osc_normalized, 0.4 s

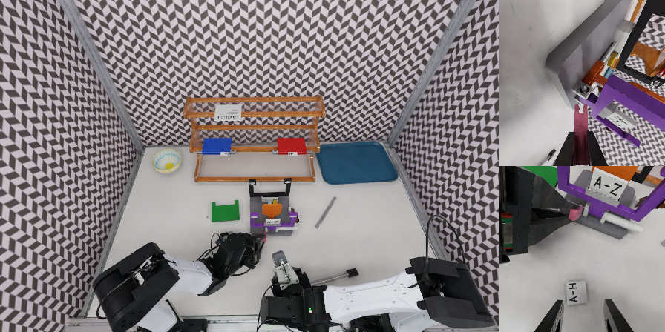R 142 -23 71, 75 15 -64, 32 -93 17, 40. L 254 39 61, 65 -61 -46, 56 -1 83, 13. Camera -104 64 875, 64 1 -77, -1 -100 -2

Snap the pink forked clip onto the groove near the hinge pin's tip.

[0.000, 0.000, 0.000, 0.000, 0.000, 0.000, 0.13, 0.037, 0.006, -0.008, 0.019, 0.002, 0.044, 1.00]
